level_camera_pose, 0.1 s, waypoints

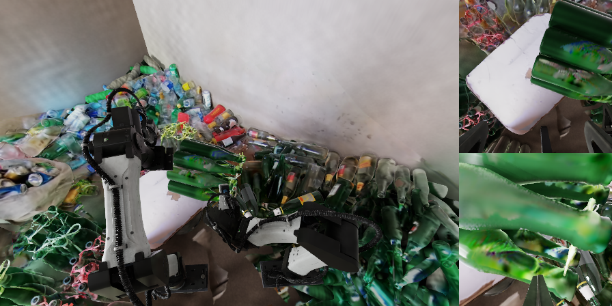R -23 721 357, -18 45 88, 98 6 17, 0. L -232 503 378, -4 87 48, 100 1 5, 94. Camera 827, 1 77 64, 100 -1 0
R494680339482545588598506517000 L442626344496587548600501505094

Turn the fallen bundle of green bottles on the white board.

R499679343483545588599508515000
